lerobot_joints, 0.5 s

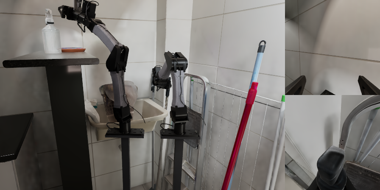R joints 18 99 59 15 50 23, 469 -128 170, 78 -54 -30, -58 -81 -4, 28. L joints 58 95 135 -18 0 0, 228 509 670, 50 78 37, 85 -53 -1, 92. Camera -948 10 476, 96 4 -26, 5 -100 0
{"right_j1.pos": 18.0, "right_j2.pos": 99.4, "right_j3.pos": 58.5, "right_j4.pos": 14.9, "right_j5.pos": 49.6, "right_j6.pos": 23.3, "right_grip.pos": 30, "left_j1.pos": 57.8, "left_j2.pos": 95.2, "left_j3.pos": 135.5, "left_j4.pos": -17.6, "left_j5.pos": -0.3, "left_j6.pos": -0.1, "left_grip.pos": 99}

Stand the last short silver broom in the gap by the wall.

{"right_j1.pos": 18.5, "right_j2.pos": 105.4, "right_j3.pos": 67.1, "right_j4.pos": 9.1, "right_j5.pos": 49.6, "right_j6.pos": 24.1, "right_grip.pos": 0, "left_j1.pos": 57.8, "left_j2.pos": 95.2, "left_j3.pos": 135.5, "left_j4.pos": -17.6, "left_j5.pos": -0.3, "left_j6.pos": -0.1, "left_grip.pos": 100}
